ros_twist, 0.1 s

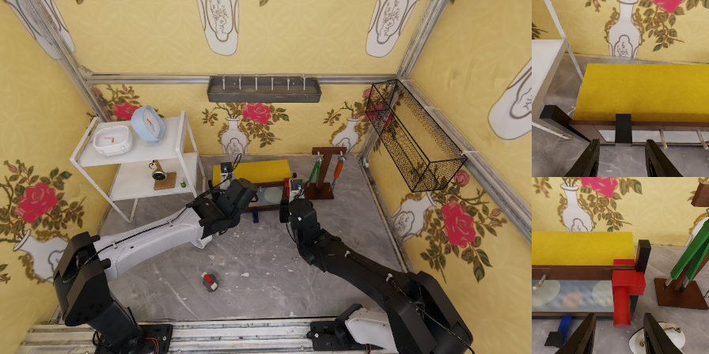R 375 -159 177, 93 11 -34, 11 -99 0, 43. L 388 38 209, 87 9 -49, 11 -99 0, 44. Camera -63 -63 801, 65 -2 -76, -2 -100 1

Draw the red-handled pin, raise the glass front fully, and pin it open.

right_twist: {linear: {x: 0.044, y: -0.002, z: -0.027}, angular: {x: -0.06, y: 0.04, z: -0.07}}
right_gripper: {position: 0.042}
left_twist: {linear: {x: 0.044, y: 0.004, z: 0.002}, angular: {x: -0.03, y: -0.02, z: 0.01}}
left_gripper: {position: 0.043}
